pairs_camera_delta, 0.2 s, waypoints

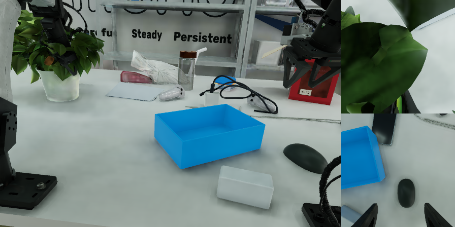R 288 -70 516, -14 72 68, 97 -5 24, 64. L -355 -152 841, 6 69 72, 80 40 -45, 12. Camera 281, 4 -94 -35

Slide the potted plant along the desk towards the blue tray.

R: rotation rx=+0.0 ry=+0.1 rz=+0.0 grip=-1 | L: position x=+27 y=+4 z=-22 rotation rx=-0.5 ry=-0.5 rz=-0.2 grip=-12
